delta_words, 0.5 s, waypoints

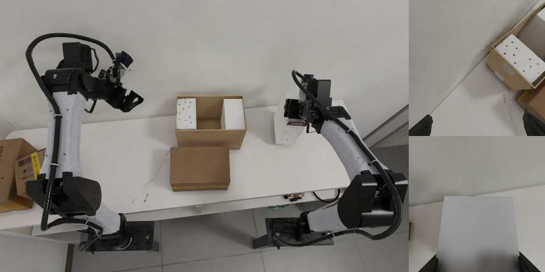R 346 732 506, 5 76 65, 100 -1 -6, 65. L -225 611 473, 43 75 50, 77 -1 -64, 91. Camera 920, 1 89 46, 100 -2 0

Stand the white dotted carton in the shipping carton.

R left 64 up 129 near 26 tipaway 10 cw 3 tipright 1 close 6 L right 1 tipaway 0 open 1
